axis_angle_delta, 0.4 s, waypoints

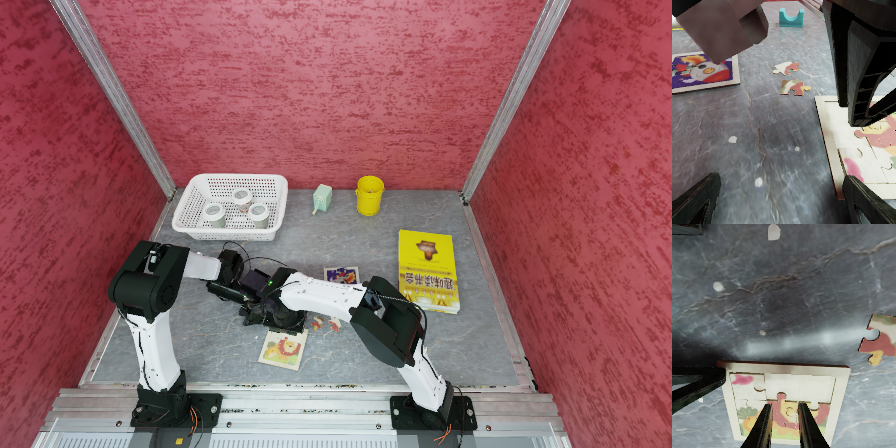R 188 58 41, 2 4 -100, -17 -98 -5, 18. L 259 104 15, -19 -90 -40, -98 21 0, 93. Camera -118 -66 866, 63 0 -78, 1 -100 1

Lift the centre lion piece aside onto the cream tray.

right position: -0.8 0.7 -1.5; rotation: -0.47 0.48 -0.74 2.1; gripper: 1.7
left position: 0.0 0.4 -1.1; rotation: 0.83 -0.52 -0.19 3.0; gripper: 9.3
